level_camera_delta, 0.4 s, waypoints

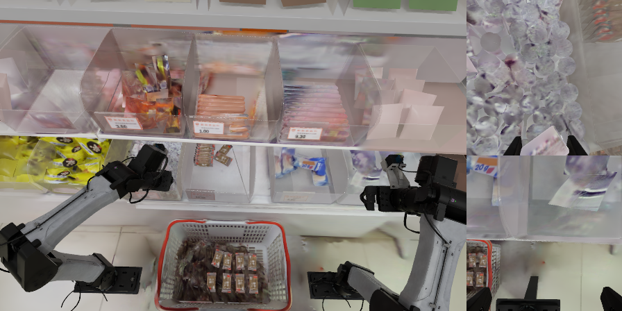R 443 655 295, 1 89 45, 100 -1 0, 95. L -218 770 404, 18 87 45, 98 -12 -17, 40. Camera 838, 2 83 55, 100 -2 0

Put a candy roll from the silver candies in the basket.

R500500500 L494481486507499497471
